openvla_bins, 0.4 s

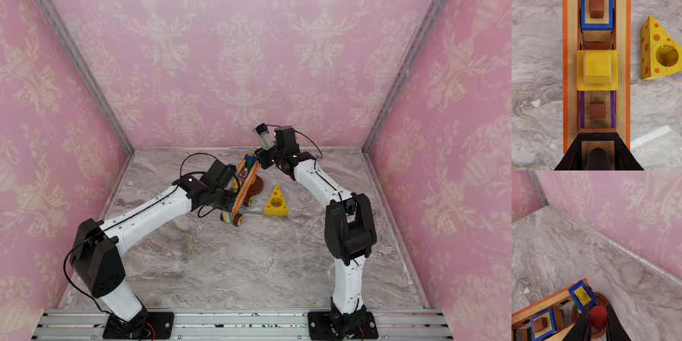R 11 -68 914, -55 -17 82, 77 -49 41, 14. L -98 102 847, 21 19 96, 92 30 -26, 31. Camera 872, -1 -64 -77

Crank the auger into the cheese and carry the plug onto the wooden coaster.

129 134 137 128 128 128 0 129 127 128 129 128 127 68
